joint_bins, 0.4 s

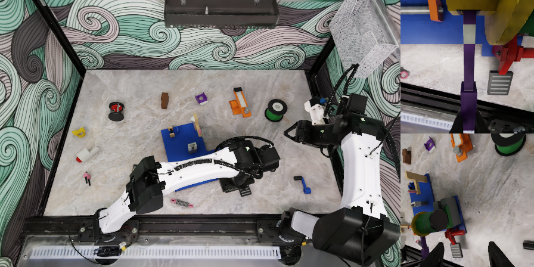R joints -19 73 69 -69 -31 -8, 270 -307 221, 42 41 -81, 0 -89 -45, 50. L joints -72 130 122 -84 -1 -88, 135 -111 121, 3 2 -100, 27 -96 -1, 13. Camera -90 0 890, 48 -1 -88, 0 -100 1

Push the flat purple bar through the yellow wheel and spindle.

128 128 128 128 128 128 134 129 129 129 127 128 129 0
